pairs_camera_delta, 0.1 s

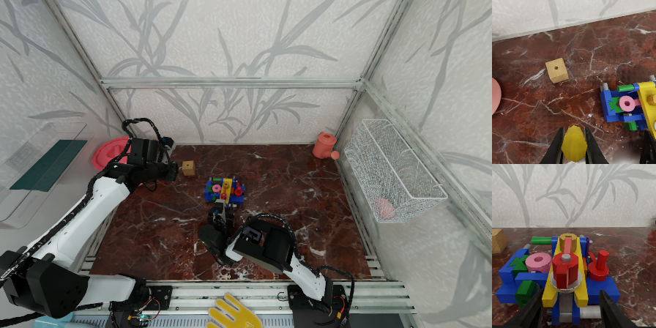R -90 170 797, 13 -73 67, 99 8 -10, 56. L -277 17 718, 14 -4 99, 98 17 -13, 17. Camera 797, 0 -64 -77

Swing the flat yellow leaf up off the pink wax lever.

R: position x=-6 y=-8 z=+1 rotation rx=+0.5 ry=-2.1 rz=-0.1 grip=+1 | L: position x=+0 y=+0 z=+0 grip=-5
